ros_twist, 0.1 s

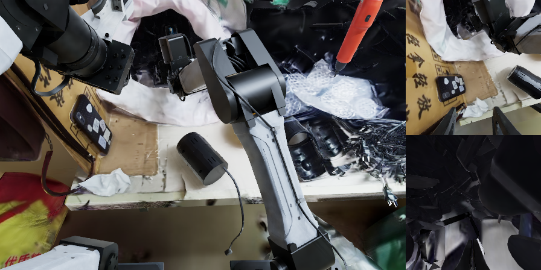R 604 56 52, 90 9 -42, 13 -99 8, 3. L 266 137 276, 59 -1 -81, -29 -94 -20, 46. Camera -83 -4 552, 62 -2 -78, -2 -100 1

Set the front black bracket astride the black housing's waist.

right_twist: {linear: {x: 0.001, y: 0.000, z: -0.004}, angular: {x: 0.03, y: -0.01, z: 0.00}}
right_gripper: {position: 0.000}
left_twist: {linear: {x: 0.000, y: 0.000, z: 0.000}, angular: {x: 0.00, y: 0.00, z: 0.00}}
left_gripper: {position: 0.046}
